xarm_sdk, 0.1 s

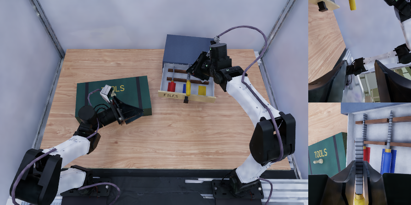R 438 -124 226, 72 37 -58, -5 -81 -59, 12. L 240 87 222, 47 -88 5, -24 -8 97, 45. Camera -176 13 974, 52 2 -85, 1 -100 -1
right.set_servo_cartesian([437.8, -123.6, 226.3, -134.6, -34.5, -33.5])
right.set_gripper_position(116)
left.set_servo_cartesian([240.5, 86.9, 222.0, 87.0, -14.5, 29.1])
left.set_gripper_position(441)

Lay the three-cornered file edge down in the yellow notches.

right.set_servo_cartesian([460.0, -181.0, 192.9, -164.3, -34.6, -16.5])
right.set_gripper_position(0)
left.set_servo_cartesian([224.0, 91.4, 209.4, 89.4, -12.2, 24.6])
left.set_gripper_position(449)
